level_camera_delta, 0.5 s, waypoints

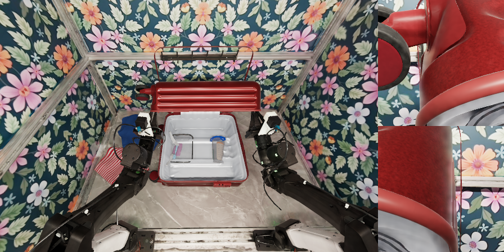R 258 453 432, -12 -33 94, 99 -1 13, 11. L -139 450 427, 13 -33 94, 99 3 -13, 13. Camera 805, 0 77 63, 100 0 0

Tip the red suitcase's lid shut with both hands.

R503527475502502501496 L498527482502498497497
